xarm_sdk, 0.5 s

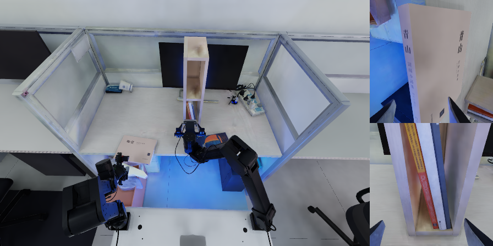R 475 0 122, 99 -1 -13, -1 -100 2, 87. L 274 338 40, 78 -12 -62, 61 -6 79, 61. Camera -124 45 863, 64 -2 -77, 0 -100 2
right.set_servo_cartesian([474.6, 0.4, 121.6, 169.7, -82.1, 9.7])
right.set_gripper_position(847)
left.set_servo_cartesian([274.1, 338.0, 39.9, 128.0, 1.5, 82.1])
left.set_gripper_position(592)

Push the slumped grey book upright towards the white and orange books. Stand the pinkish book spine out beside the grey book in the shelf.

right.set_servo_cartesian([540.1, 2.8, 117.0, 104.2, -89.0, 75.3])
right.set_gripper_position(848)
left.set_servo_cartesian([319.9, 326.7, 11.6, 124.4, 0.2, 80.9])
left.set_gripper_position(601)
